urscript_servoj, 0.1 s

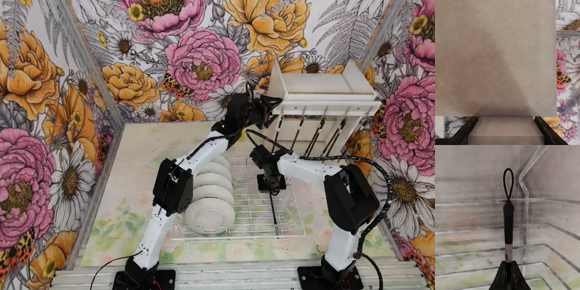R joints 31 106 73 -54 9 31, 311 -155 48, 13 -12 -98, -2 -99 12, 6. L joints -38 133 125 8 27 -90, 492 -166 333, 43 -90 -1, 1 -1 100, 59. Camera -137 63 868, 65 -1 -76, -2 -100 -1
servoj([0.5336, 1.8579, 1.2827, -0.9455, 0.1636, 0.5376]) # right
rq_move(239) # right
servoj([-0.6565, 2.3300, 2.1852, 0.1343, 0.4707, -1.5767]) # left
rq_move(92) # left

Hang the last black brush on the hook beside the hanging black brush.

servoj([0.5000, 1.7355, 1.3920, -1.0932, 0.1476, 0.4963]) # right
rq_move(255) # right
rq_move(126) # left
